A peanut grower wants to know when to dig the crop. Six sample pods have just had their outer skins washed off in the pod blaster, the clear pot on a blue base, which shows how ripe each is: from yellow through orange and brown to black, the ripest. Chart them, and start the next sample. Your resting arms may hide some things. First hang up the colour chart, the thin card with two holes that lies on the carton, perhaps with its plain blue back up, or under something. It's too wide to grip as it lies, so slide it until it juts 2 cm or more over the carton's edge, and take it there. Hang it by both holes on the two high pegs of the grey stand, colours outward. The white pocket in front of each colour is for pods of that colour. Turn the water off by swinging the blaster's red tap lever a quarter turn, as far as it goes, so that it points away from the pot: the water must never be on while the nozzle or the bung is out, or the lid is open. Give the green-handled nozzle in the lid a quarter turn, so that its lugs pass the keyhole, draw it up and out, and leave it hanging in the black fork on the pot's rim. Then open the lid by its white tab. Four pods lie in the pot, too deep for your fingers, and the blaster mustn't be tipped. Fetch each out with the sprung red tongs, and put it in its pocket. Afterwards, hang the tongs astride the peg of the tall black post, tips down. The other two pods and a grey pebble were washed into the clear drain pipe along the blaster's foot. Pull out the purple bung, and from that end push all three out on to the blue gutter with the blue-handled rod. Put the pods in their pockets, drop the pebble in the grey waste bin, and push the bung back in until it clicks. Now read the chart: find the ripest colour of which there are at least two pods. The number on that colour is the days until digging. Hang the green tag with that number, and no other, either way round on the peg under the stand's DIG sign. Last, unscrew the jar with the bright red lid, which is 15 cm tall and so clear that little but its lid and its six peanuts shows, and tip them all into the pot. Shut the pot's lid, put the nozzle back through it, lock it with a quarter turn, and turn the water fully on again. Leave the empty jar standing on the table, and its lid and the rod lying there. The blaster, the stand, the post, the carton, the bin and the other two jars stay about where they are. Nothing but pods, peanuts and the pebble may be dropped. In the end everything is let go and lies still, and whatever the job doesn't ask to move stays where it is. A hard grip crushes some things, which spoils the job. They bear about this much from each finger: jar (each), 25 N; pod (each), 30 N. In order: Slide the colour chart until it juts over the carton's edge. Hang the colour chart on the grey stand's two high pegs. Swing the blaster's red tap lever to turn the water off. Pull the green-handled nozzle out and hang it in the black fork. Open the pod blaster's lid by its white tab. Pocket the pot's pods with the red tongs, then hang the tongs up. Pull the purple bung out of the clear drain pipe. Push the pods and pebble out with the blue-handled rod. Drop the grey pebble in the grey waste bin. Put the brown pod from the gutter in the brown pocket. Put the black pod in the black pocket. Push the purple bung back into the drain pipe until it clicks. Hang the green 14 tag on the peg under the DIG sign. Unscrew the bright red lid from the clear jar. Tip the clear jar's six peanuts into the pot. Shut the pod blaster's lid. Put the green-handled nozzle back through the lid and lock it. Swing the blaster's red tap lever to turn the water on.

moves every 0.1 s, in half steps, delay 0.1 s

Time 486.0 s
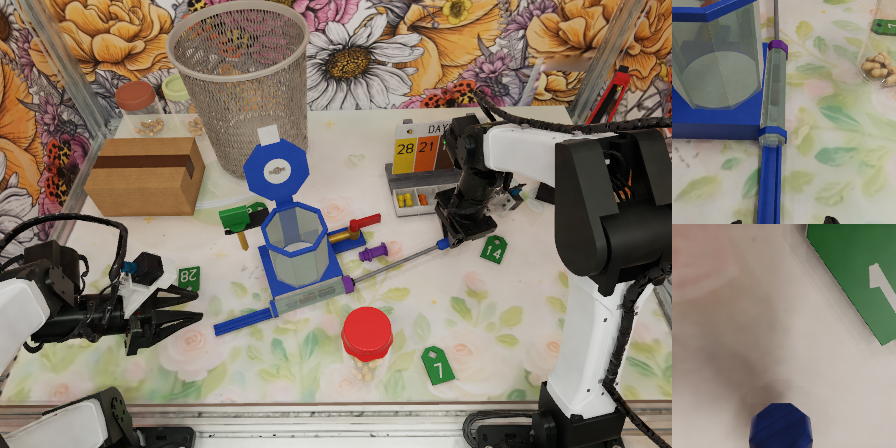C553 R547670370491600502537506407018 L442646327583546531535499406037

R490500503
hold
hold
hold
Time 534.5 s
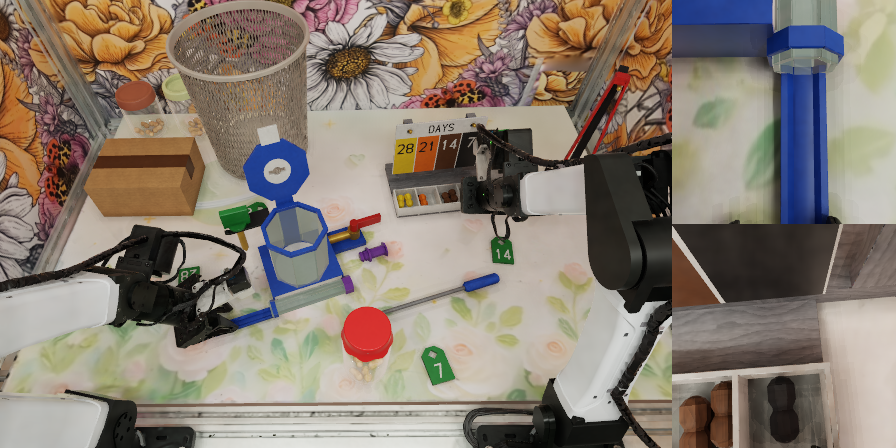C553 R561667396490577563599511502026 L448674335551584520533503406037

R410482424444558551500 L499510482492500500495
R410488415440564546500 L499510482492500500495
R413486414437568541500 L498508484492500500495
R414484416436572532507 L499506488494500500495
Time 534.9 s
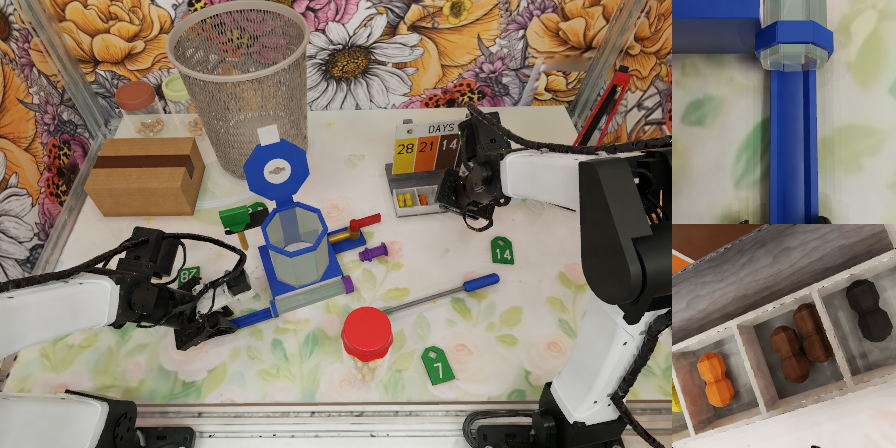C553 R547664387485588546591530471026 L448675333551584519533501406030

R416490416433572529507 L500504492496500499495
R417502413431574521507 L500502494498500499495
R420512406429574514500 L501500496498500501495
R425508411433570504500 L501500498498500501495
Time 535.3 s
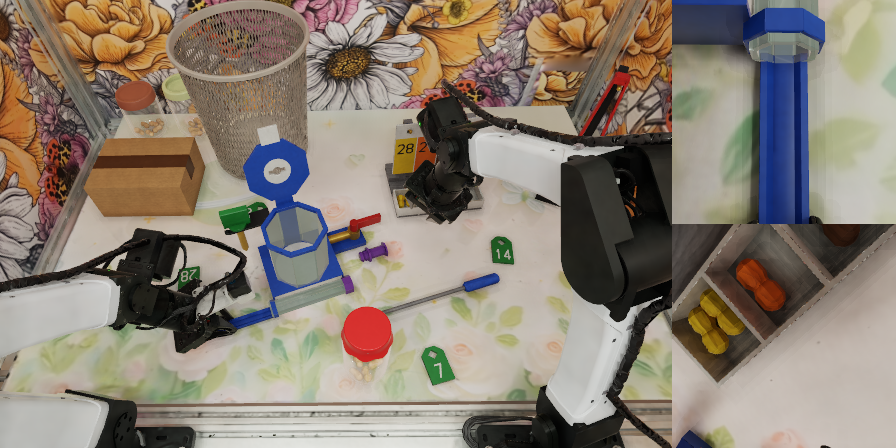C553 R532660379483595528571531437035 L448675332551584518533500406023

R429502418439564498500 L501500498498500501495
R439500430449554496500 L501498498500500500495
R449500437455548494500 L499500498500500500495
R459502449465534493500 L500498500500500500495
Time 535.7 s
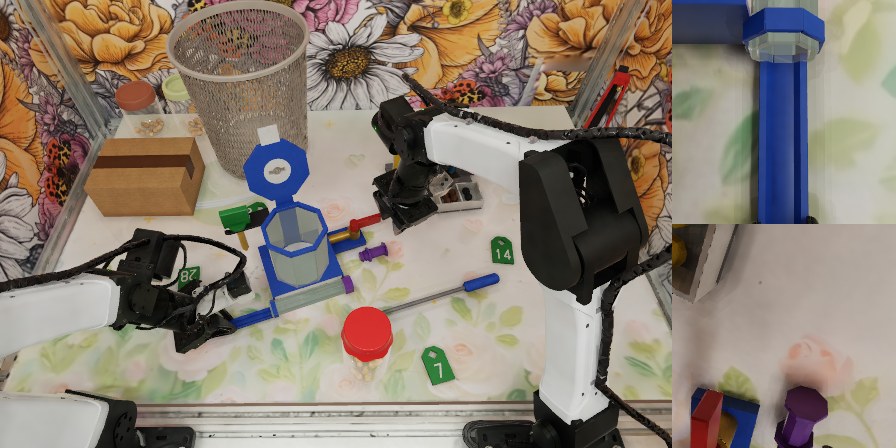C553 R518660372484598509549516414036 L448675332551584517533499406020

R465502464473522493500 L500498500500500500508
R479502471482512495500 L500500500
R490502474486506496500 L500498500
R501504475488502495500
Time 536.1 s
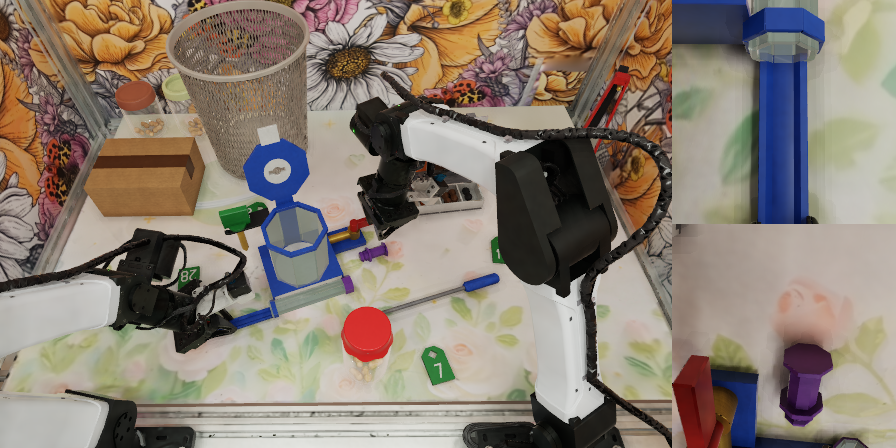C553 R512660370485599502539508408036 L448675332551584517533499406020

R502504479488500495500
R502502479490498494500
R503502481490498494500
R501502483493498496500
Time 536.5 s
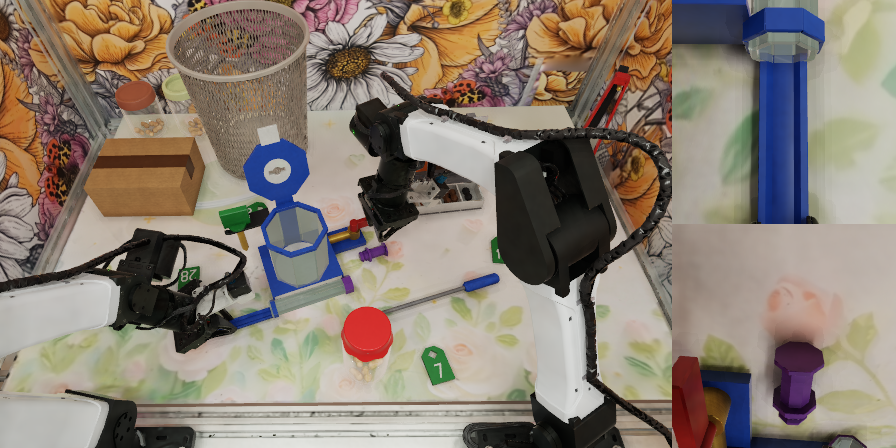C553 R513660369486599501538506408036 L448675332551584517533499406020

R499502488495498497500
R500502492
hold
hold
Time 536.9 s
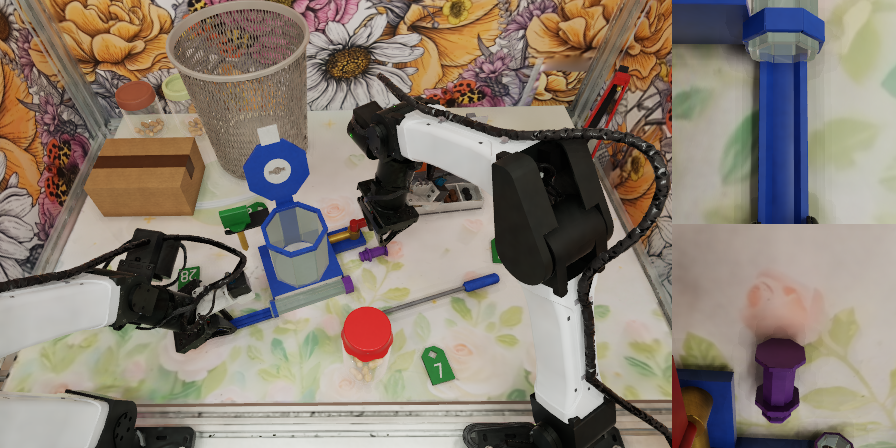C553 R513660367488599498539503408036 L448675332551584517533499406020

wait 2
R493522512505506503500
R488544522507512504500
R490564517505512505500
R496574507502510501500
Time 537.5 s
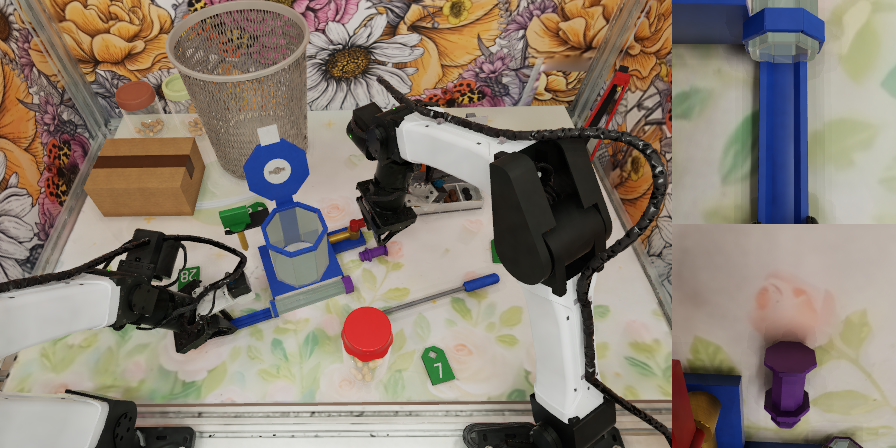C553 R512663368487599499536504407036 L448675332551584518534499406020

R498566501500506500500
R500554500
R500534500501502502500
R501520496
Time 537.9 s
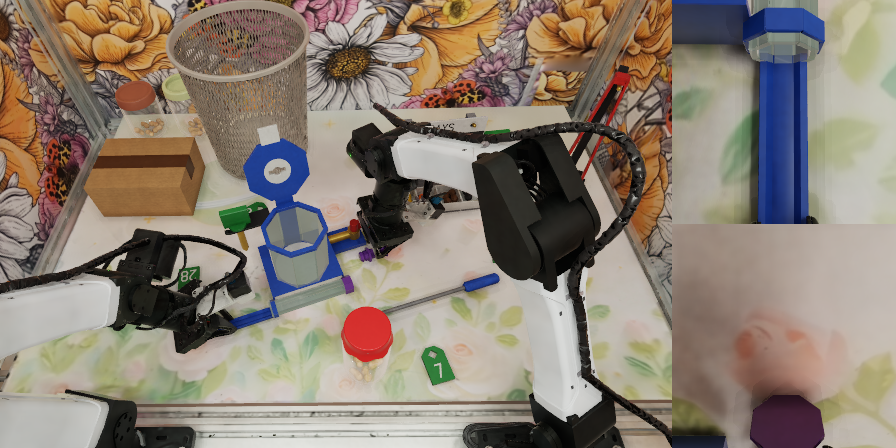C553 R512671368487599498534503406036 L448675332551584518534499406020

R499510498
R501508498
R501508498
R503508497
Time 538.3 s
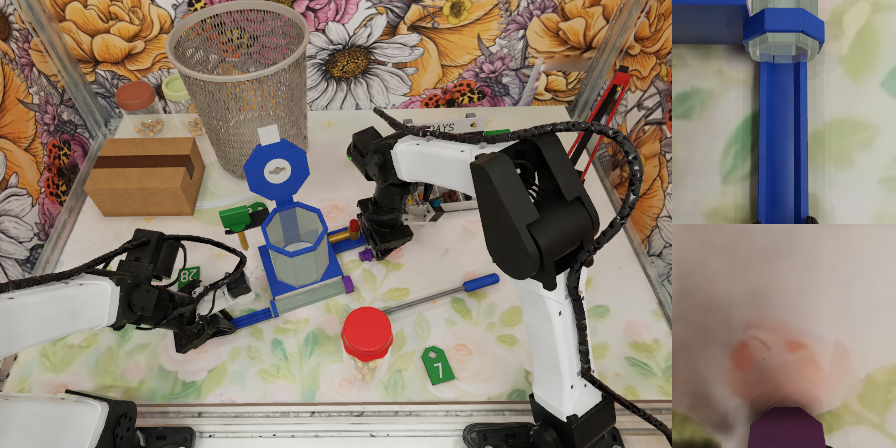C553 R512673367487599499533503406036 L448675332551584518534500406020

R501506498
hold
hold
hold
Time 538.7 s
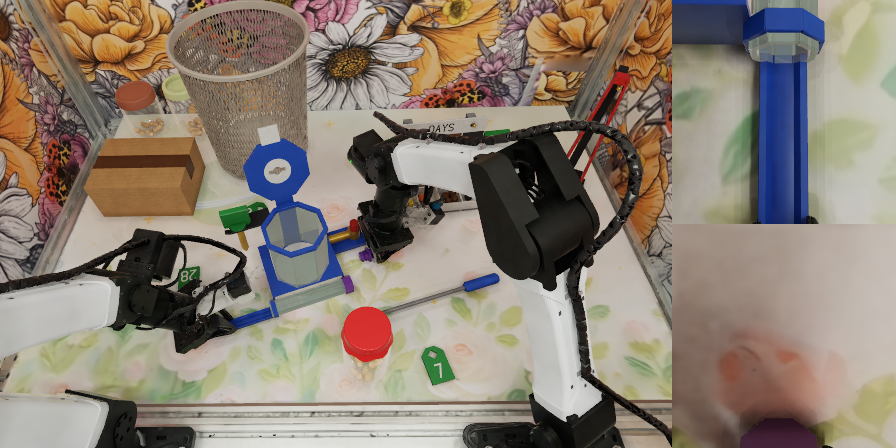C553 R512674367487599498533503406036 L448675332551584518534500406020

R500498500499500498475
R502498499499500498475
R502498499499500498486
R500498500499500498494
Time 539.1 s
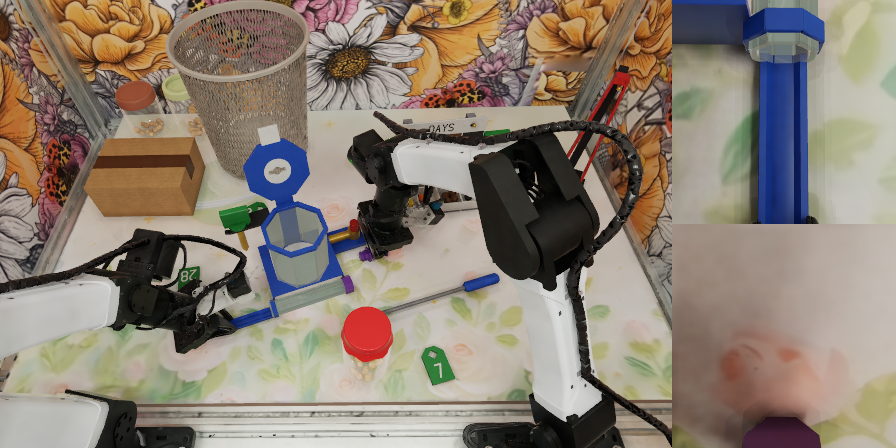C553 R512674367487599498533503406018 L448675332551584518534500406020

R500498500500500500494
R500498500500500500494
R500498500500500500504
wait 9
R504492491501500504500
R505488482502500508500
R515490465500500508500
R522490452501500510500
R518492453501502510500
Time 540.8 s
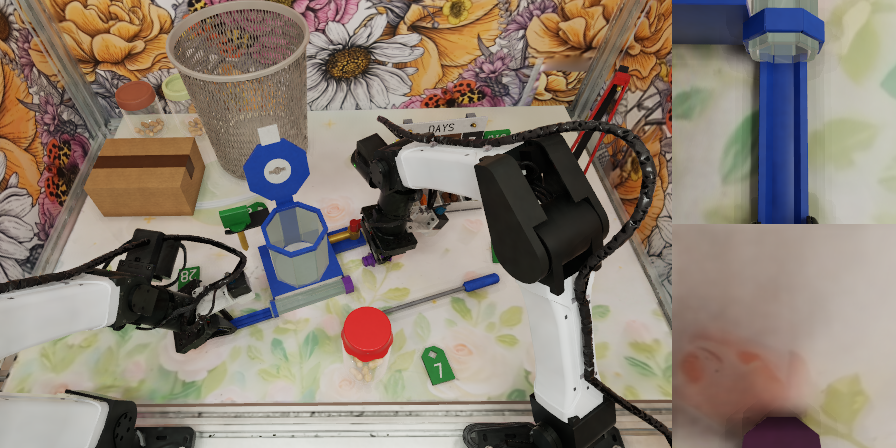C553 R514674363486599497533501406017 L448675332551584518534500406020

R513494459503502510500
R497498476504504507500
R484500486504504505500
R473500491
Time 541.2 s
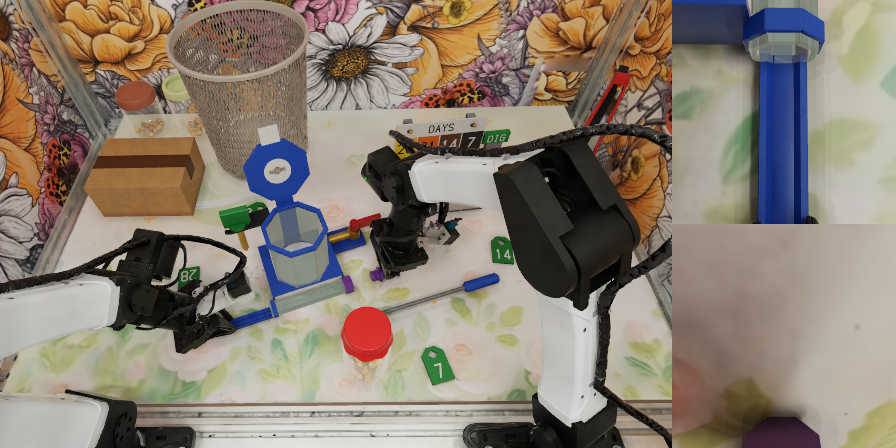C553 R516674356485599495532501405017 L448675332551584518534500406020

R468502490
R468502490
R467502495503500503500
R477502498
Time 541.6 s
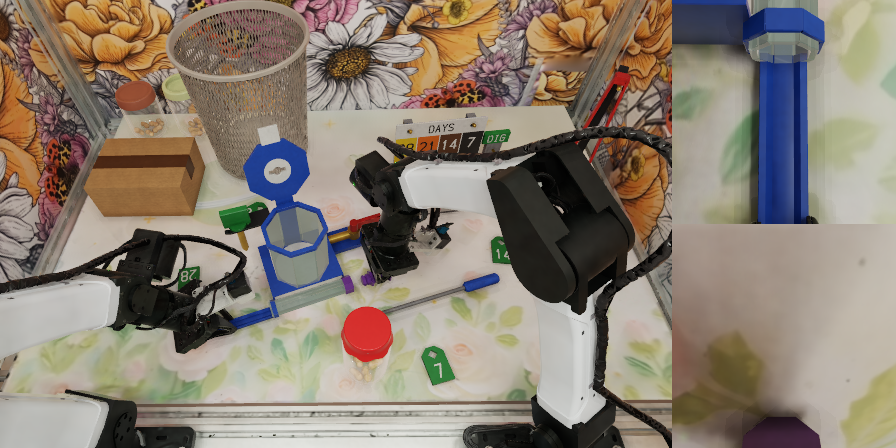C553 R512674353484599496532501405017 L448675332551584518534500406020

R485502504
R492502508
R493502510
R493502510
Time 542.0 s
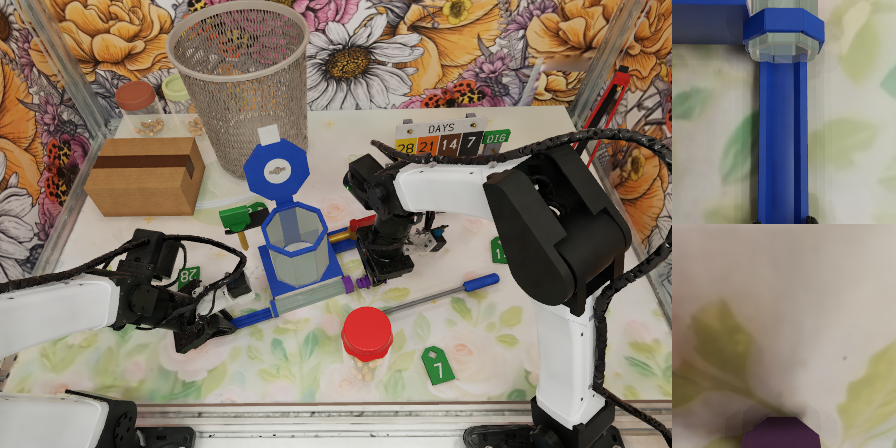C553 R511674352484599495532501405017 L448675332551584518534500406020

R493502510
R494502510
R496502507
R499502502
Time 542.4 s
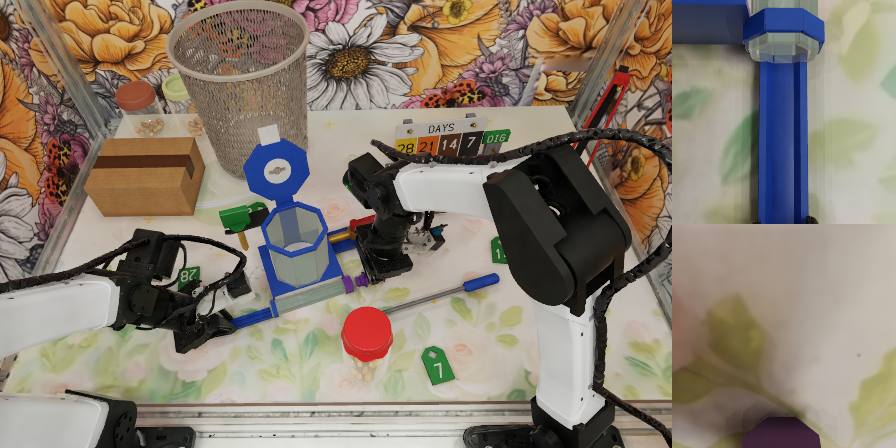C553 R510674353483599497532503405017 L448675332551584518534500406020

hold
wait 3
R497502497
R490502494
R483502492
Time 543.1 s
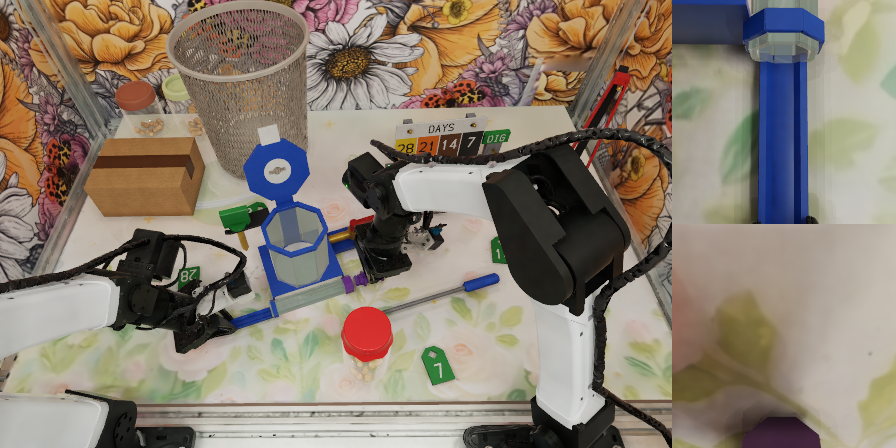C553 R509674354483598497532503405017 L448675332551584518534500406020

R476502488
R471502485
R469500486498502499500
R467500486
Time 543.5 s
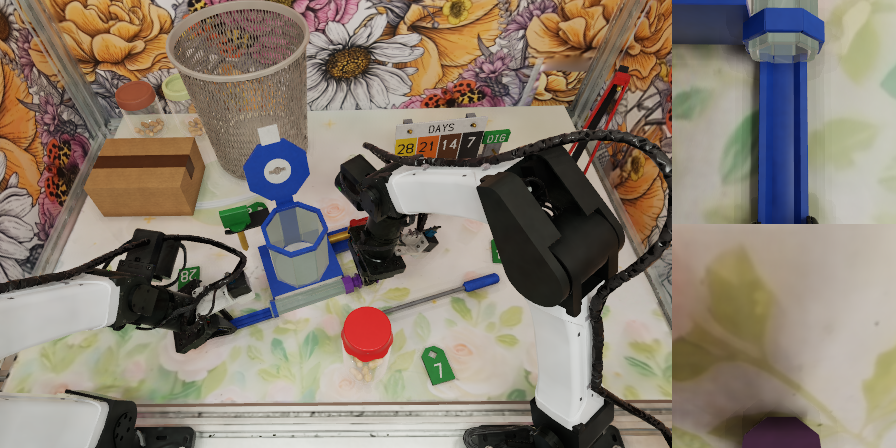C553 R506674353483598497532503405017 L448675332551584518534500406020

R467500486499500498500
R474500491
R477500494
R477500494
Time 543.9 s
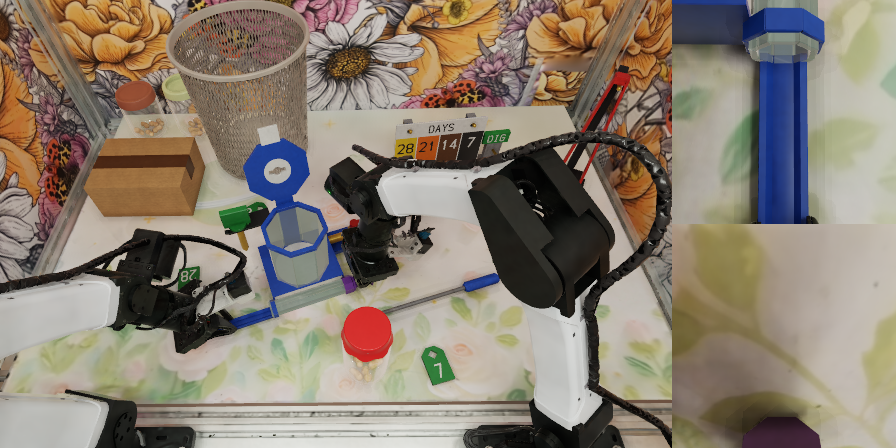C553 R504674352485599497531502405017 L448675332551584518534500406020

R477500494500496506500
R477500494500496506500
R477500494500494506500
R484500494500494506514
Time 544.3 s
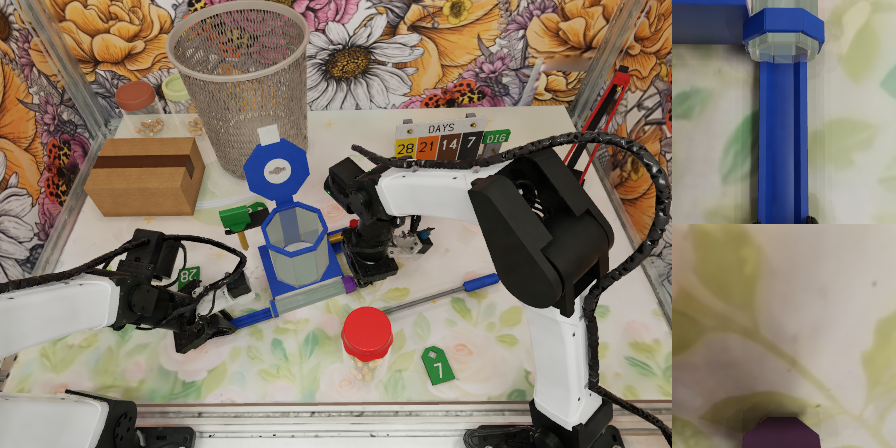C553 R504674352486599497531502405017 L448675332551584518533500406020

R491500496499494504514
R503500497497496503529
R515500496496498501520
R524480491493498498511
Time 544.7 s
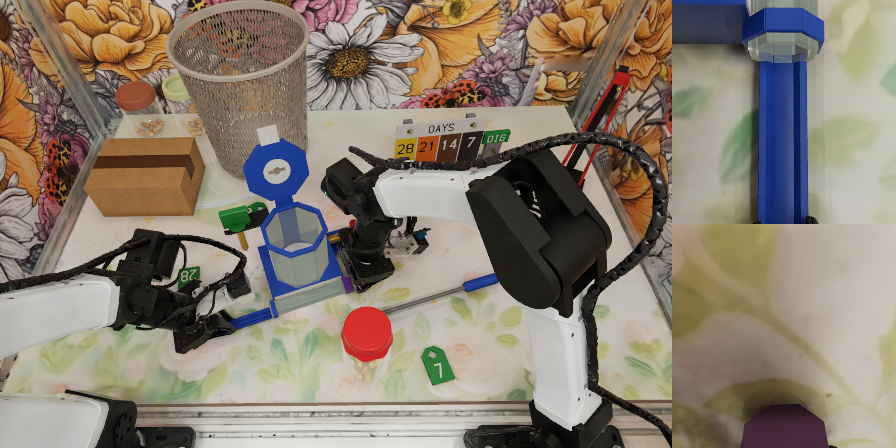C553 R502674351483599497532503405044 L448675332551584518533500406020

R535460490494498493500
R538442494496500493500
R538424502500500494500
R532418510505500496500
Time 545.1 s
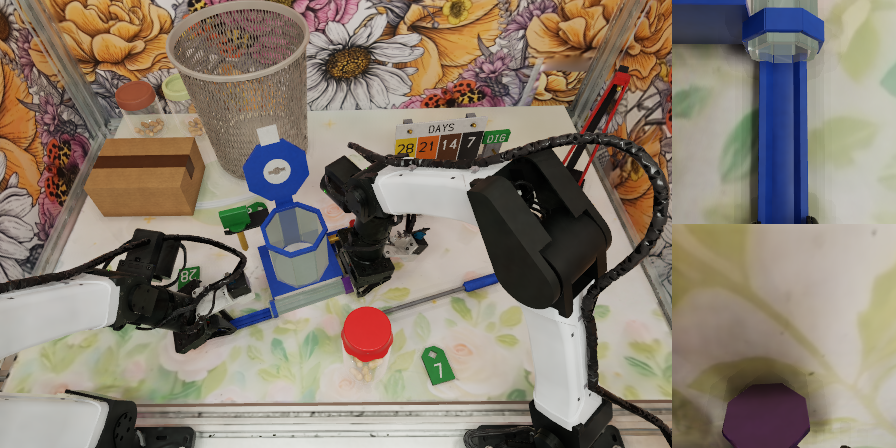C553 R502672350483598493533499406050 L448675332551584518533500406020

R527418515508500500500
R529440513506502498500
R533460507
R536474502502502493500
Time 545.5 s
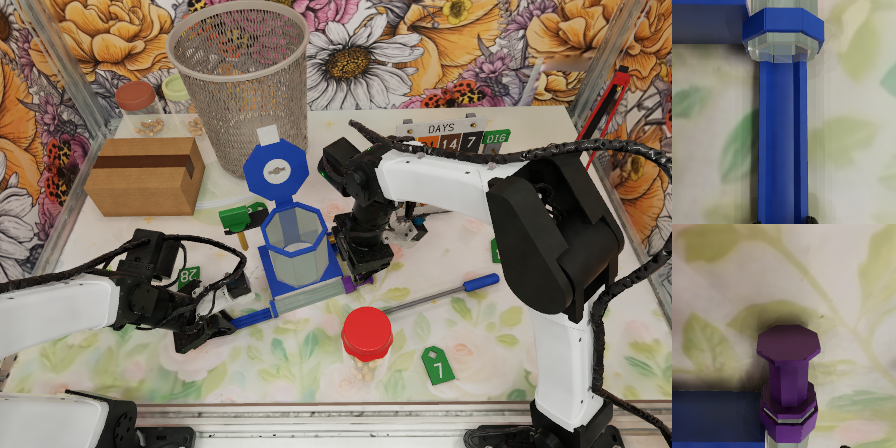C553 R501664351481598496534502406050 L448675332551584518533500406020

R535476505503502495500
R533476505503502495500
R529478506
R519484503
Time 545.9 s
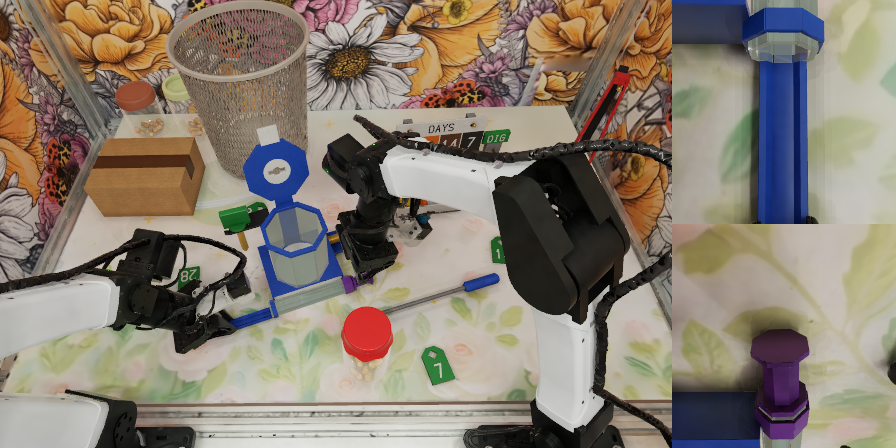C553 R503662351481598495533501406050 L448675332551584518533500406020

R511494501
R506502500
R503504503
R501504502
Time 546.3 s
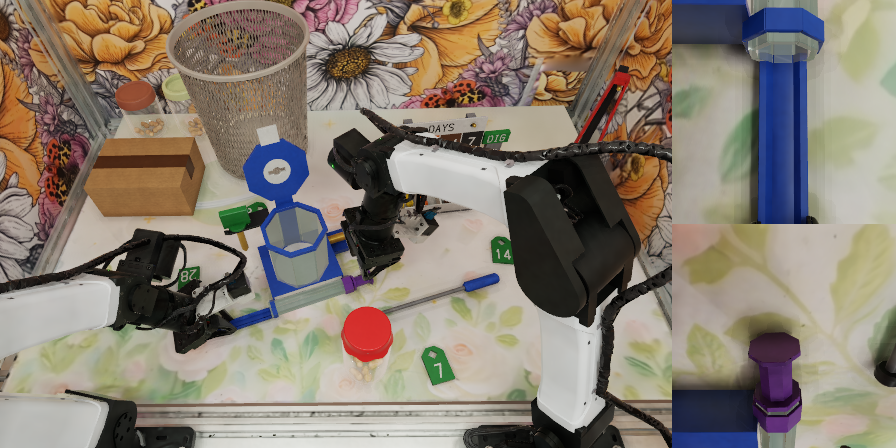C553 R505660351482598495533502406050 L448675332551584518533500406020

hold
hold
hold
R530502502502472499500 L502500501500500500518
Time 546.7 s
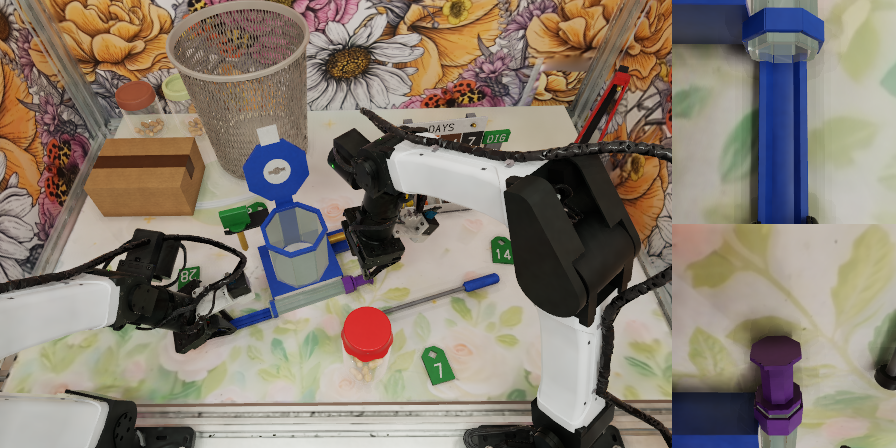C553 R505660352483598496533502406050 L448675332551584518533500406020

R561502503504446499500 L502500501500500500518
R608502507503424497500 L499502504500500500511
R640500508503412495500 L496502509
R655498510503406495500 L494504502501498504500
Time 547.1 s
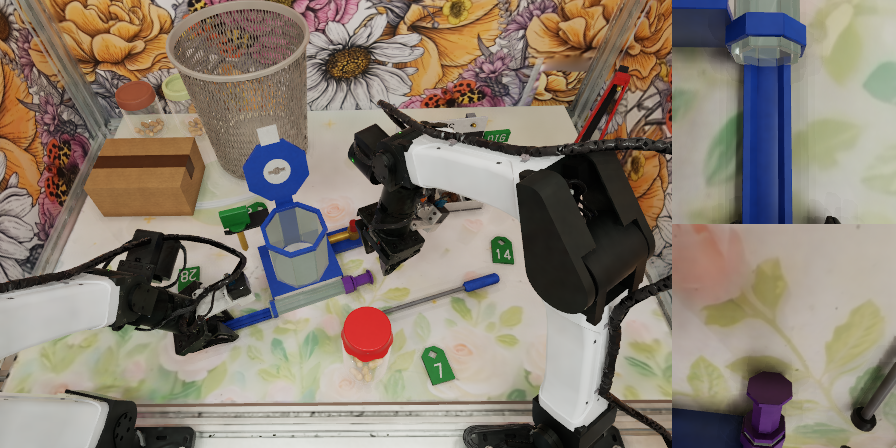C553 R515660354484599494552504415050 L449675331552584515533497406037

R658498509501402496500 L493508491495498505500
R656500508500402494500 L499482490496500501500
R654500508498404494500 L504454491497500497500
R643500505499412496500 L538420495511508474515
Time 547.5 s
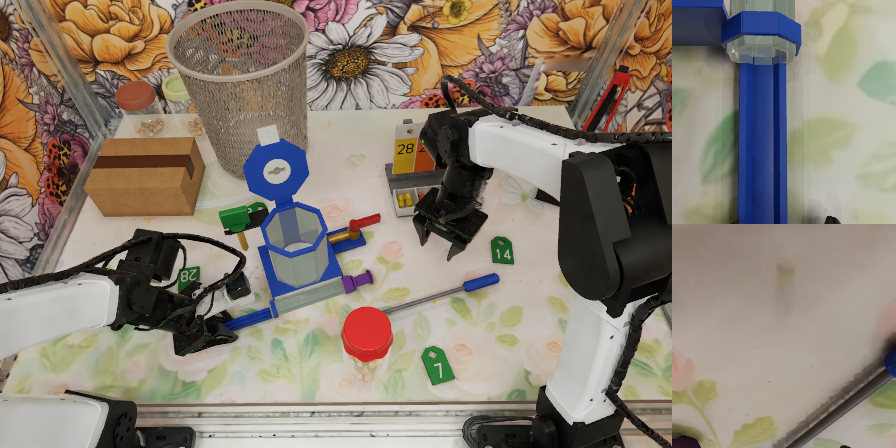C553 R541660359489599492581504441050 L449673330553584514533496406037

R631498507499420496500 L571402494522516454515
R610498508499432498500 L592406478525524441524
R594498511499442498500 L600410470528528436516
R572498513500458500500 L592424466526528439522
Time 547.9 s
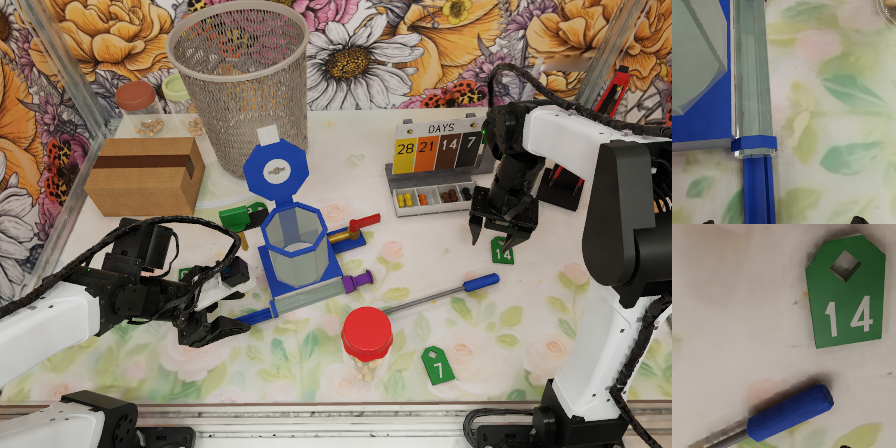C553 R563659361494599489595502470050 L459658330570568520524503403063

R556502513500474500500 L586430467525526443514
R531506508496484501500 L574438475523520450517
R511510503494490502500 L563444480523518456510
R501512502495492504500 L547464483516512468511
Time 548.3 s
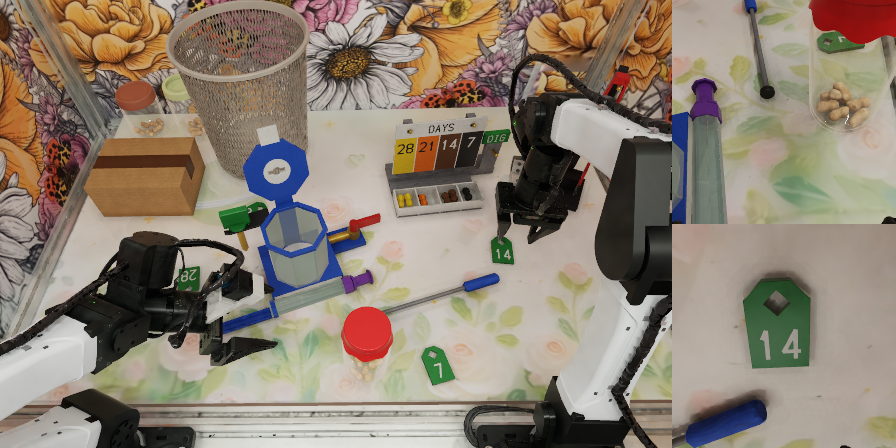C553 R572658363497600491598502482050 L471649323588545514511509401087

R498514499495496504500 L534482482511510478506
R496514499495498504500 L520494490506506486500
R496514499494498502500 L510500497504500493500
R496512499 L503502503503498495500
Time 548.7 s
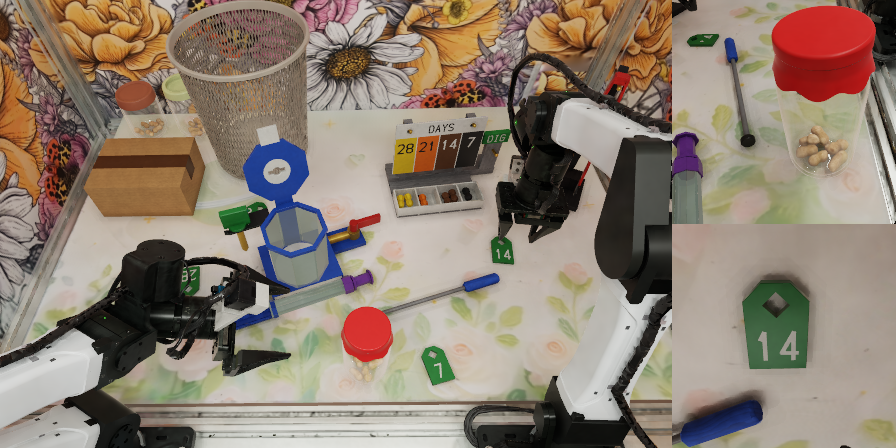C553 R573658363497600491599502484050 L477646320593535509505512401095

R496508501 L501502504
L499506502
L499508502
L497508503
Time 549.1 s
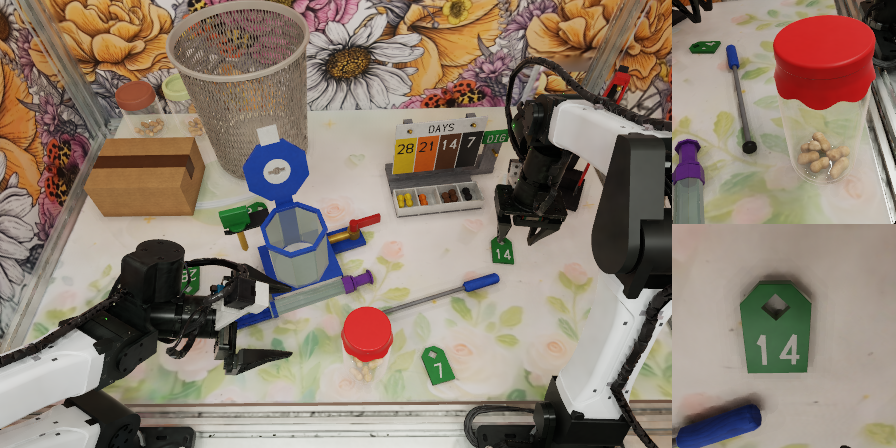C553 R573659363497599489599501484050 L477645320594533509505513401095

L499504504
L499502504
hold
L499504502
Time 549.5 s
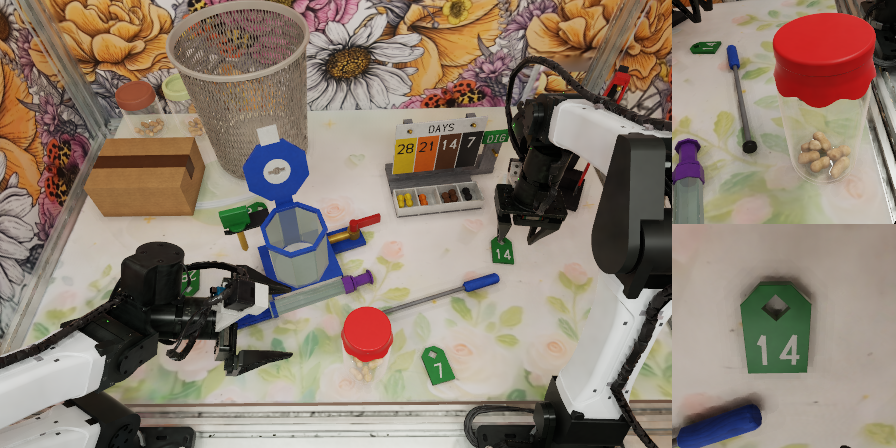C553 R573659363497599489599501484050 L477645320594533509505513401095

L499504502
L499504502
hold
hold
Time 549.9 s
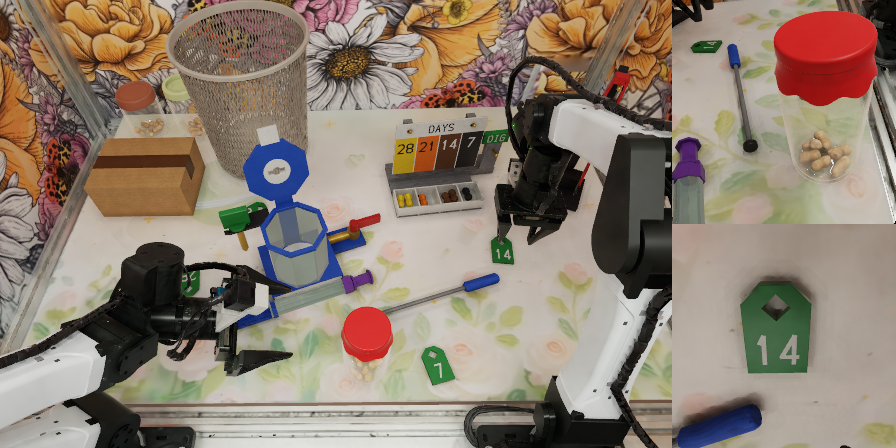C553 R573659363497599489599501484050 L477646320594533510506513401095

hold
hold
R500522515504500501500
R500542529508498500500
R499562534508496500500
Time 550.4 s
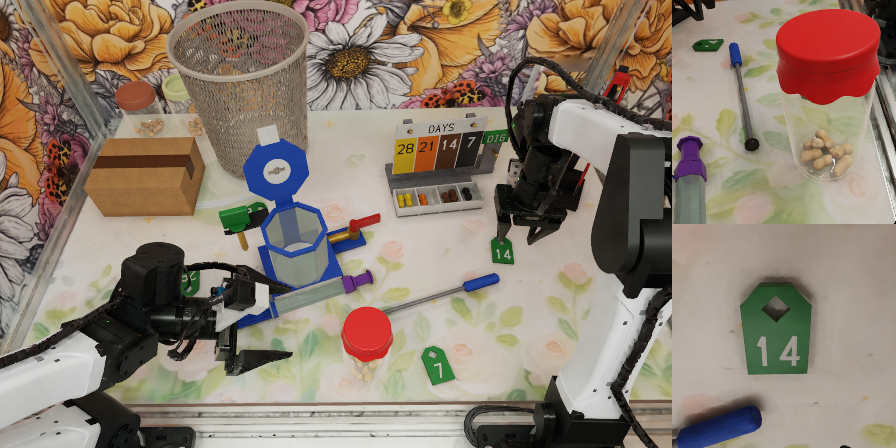C553 R573660364497599489599502484050 L477646320594533510506513401095

R497574528504496501500
R497570518
R497562511
R497550505502498501500
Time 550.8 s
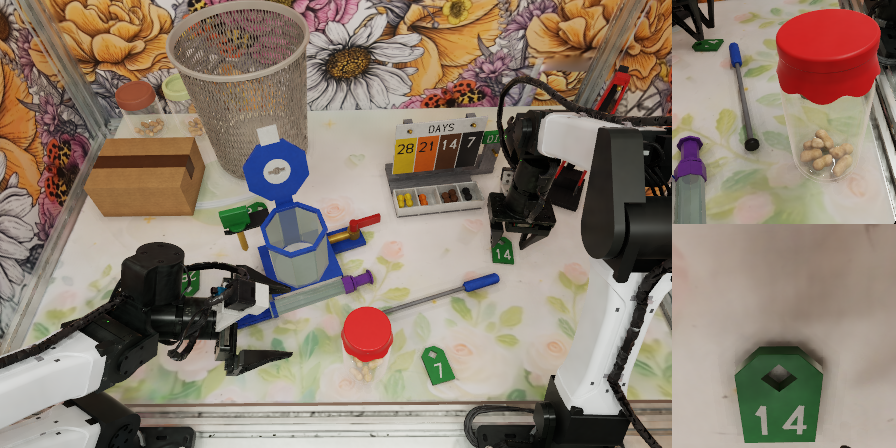C553 R573670367497599489599502485050 L477646320594533510506513401095

R498544501
R497532497500498500500
R496522493
R496514495
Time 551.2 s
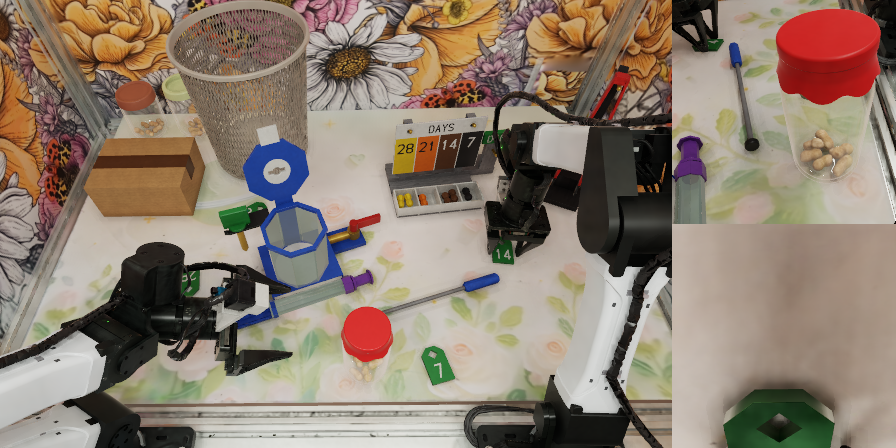C553 R573675367497599489599502485050 L477646320594533510506513401095

R496510495
R496510495
R496510495
R496510495498498501495
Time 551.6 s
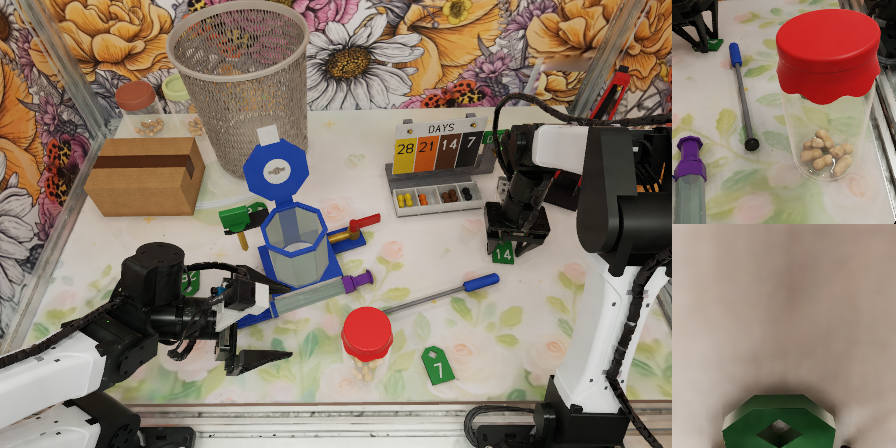C553 R573676367497599489599502485050 L477646320594533510506513401095

R496508495498498501495
R497506497498498501492
R497506497499498502492
R495506495499500502492
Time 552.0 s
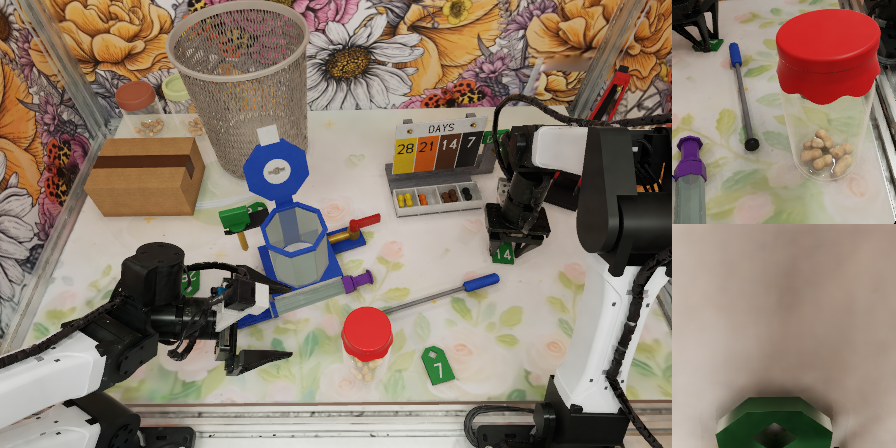C553 R573676367498599489599500486042 L477646320594533510506513401095

R493504496499500504492
R493504496499500504492
R493504496499500504495
R491506496499500504495
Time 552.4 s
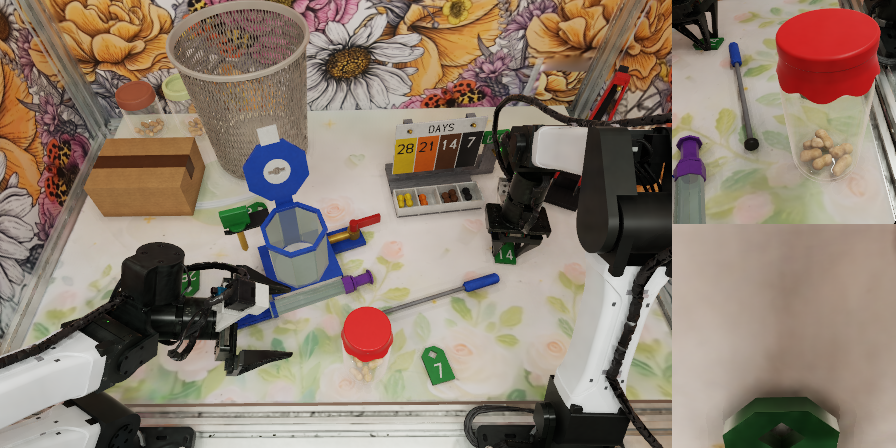C553 R574676367499599489599500486037 L477646320594533510506513401095

R491504496499500504506
R493504496
R491504496
R491504496
R491504496
R493504496
R493504496
R493504496
R491504496
R491504496
R493504496
R493504496
R491504496
R491504496
R491504496
R491504496
R493504496
R491504496
R491504496
R491480505505500505500
R491454513510498507500
R494430554542496509500
R498404594574494510500
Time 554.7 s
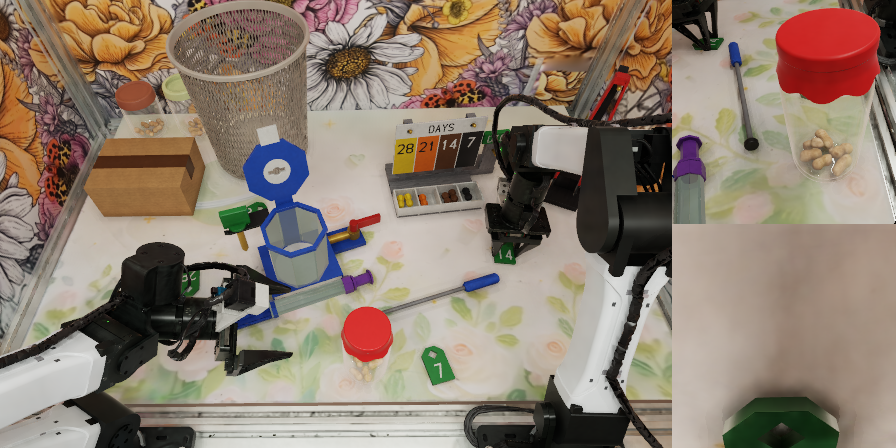C553 R573676367497599490599501487037 L477646320594533510506513401095

R507382621602492507500
R515370635614492505500
R520378636619492502500
R524382637620492499500
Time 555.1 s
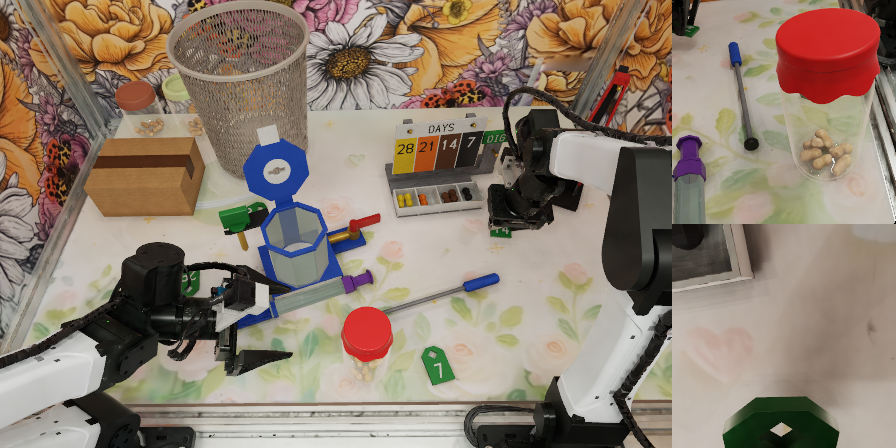C553 R571666376492597522599509493037 L477646320594533510506513401095

R522386631622492497500
R522378629625490494500
R523382618622490491500
R522384608619492487500
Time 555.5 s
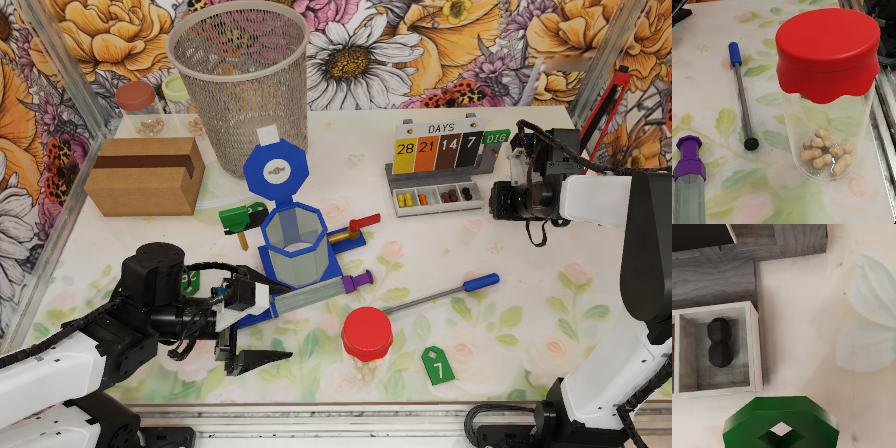C553 R573662389489575565599512504037 L477646320594533510506513401095

R522408593604494487500
R522440577588496490500
R518464565564498492500
R514472565548500495500
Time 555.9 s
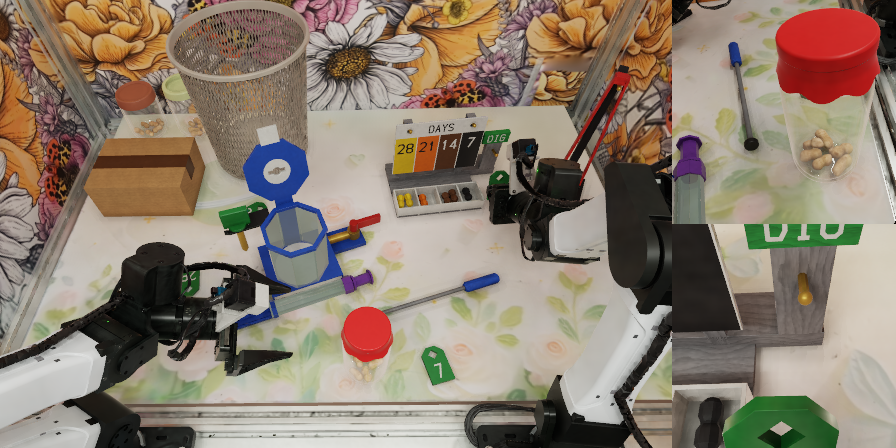C553 R574664397487549586599506511037 L477646320594533510506513401095

R511460568536500496500
R507456571526502497500
R509454556520502498500
R509450541520502498500
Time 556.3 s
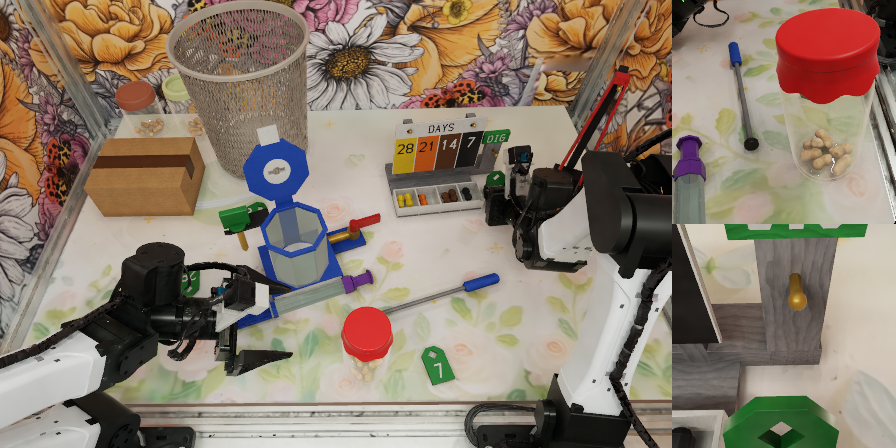C553 R574668403487542590599504512037 L477646320594533510506513401095

R508454529516502500500
R507456525516502500500
R507456525516502500500
R507456525516502500500
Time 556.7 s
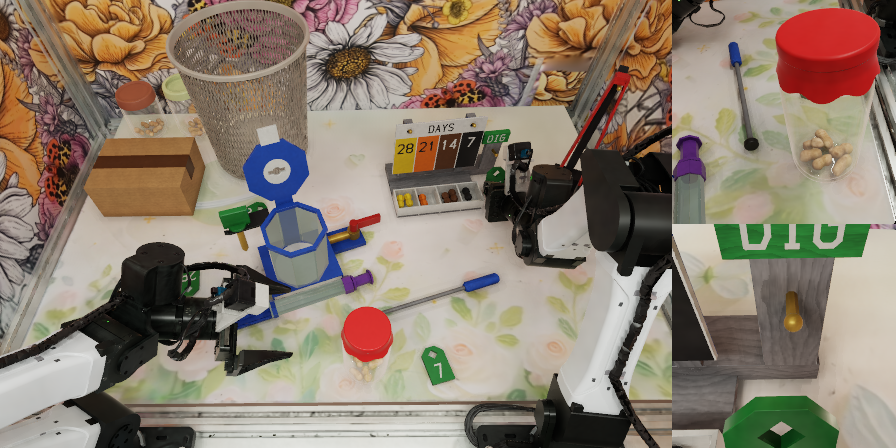C553 R575667404487541590599504512037 L477646320594533510506513401095

R507460523516502500500
R505468517512502499500
R505480509506502500500
R503492503
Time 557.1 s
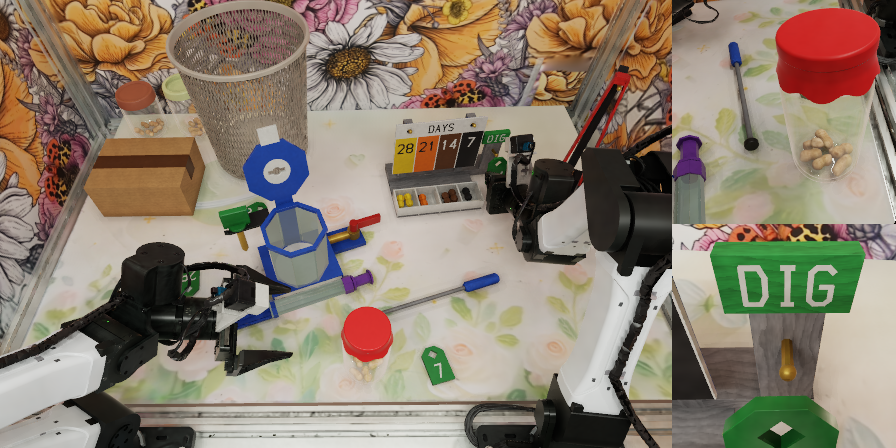C553 R575663407488535593599503512037 L477646320594533510506513401095

R502496501
R504496501
R504498501
R502496501
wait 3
R505498503
R505496505502502499500
R505496509
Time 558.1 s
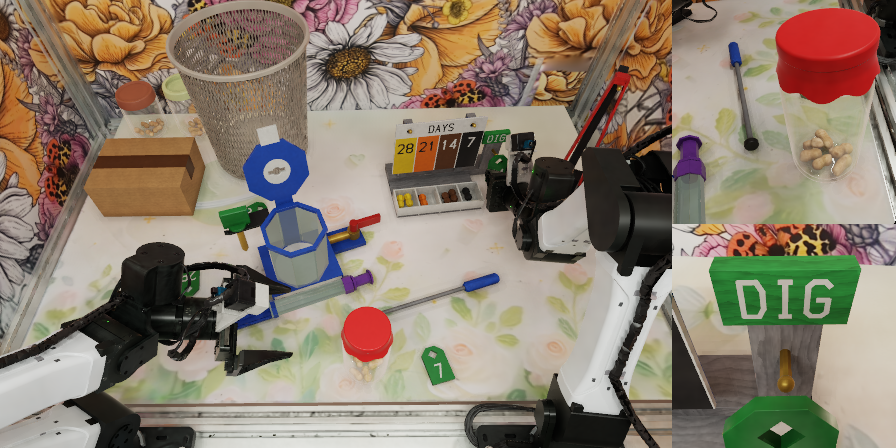C553 R575662408488534593599503512037 L477646320594533510506513401095

R501500510
R501502512
R501510510
R501516504
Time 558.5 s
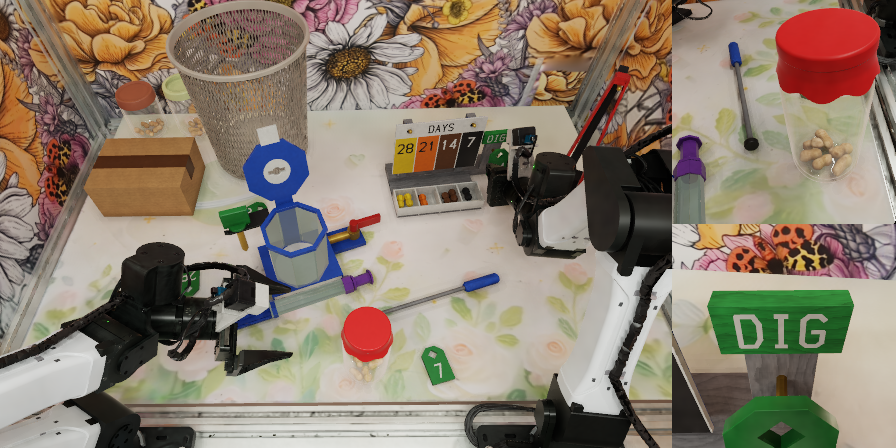C553 R575660410488532594599502512037 L477646320594533510506513401095

R500522500
R499526498
R499526496
R499526496
R499526496
